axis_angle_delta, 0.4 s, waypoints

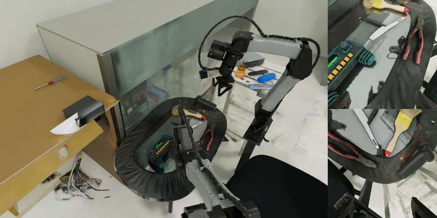R 225 -218 213, 15 11 -98, 71 -70 3, 72. L 190 97 126, 38 -64 -67, -83 -55 6, 79. Camera -56 551 795, 46 -58 -67, -79 -61 0

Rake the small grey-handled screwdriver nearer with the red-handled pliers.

right position: 1.1 -3.4 3.5; rotation: 0.26 -0.23 -0.94 12.8; gripper: 7.2
left position: -1.3 -5.3 -2.3; rotation: -0.40 -0.33 -0.86 12.7; gripper: 7.8
